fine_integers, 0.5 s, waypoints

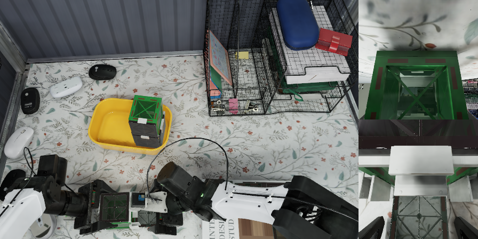R 183 88 23, -1 67 -74, 100 1 -1, 88. L 183 186 62, 0 -71 -70, 100 0 0, 77. Camera -5 11 864, 49 -1 -87, -5 -100 -1
18311,8833,2256,-17788,-18013,-6787,8841,18312,18616,6162,17511,17547,-7353,7705

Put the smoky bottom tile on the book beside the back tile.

18415,9044,1494,-17785,-18070,-6958,8940,18231,19107,5798,17769,17804,-6942,3582
